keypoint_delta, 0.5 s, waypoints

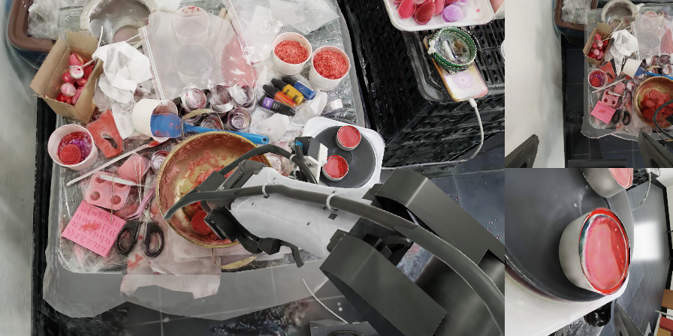R 166 644 136, 73 62 29, 68 -70 -20, 40. L -282 361 144, -2 88 47, 100 -2 9, 92. Camera 678, 5 95 30, 100 -5 0

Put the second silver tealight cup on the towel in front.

R485480492504501485498507489 L500500500
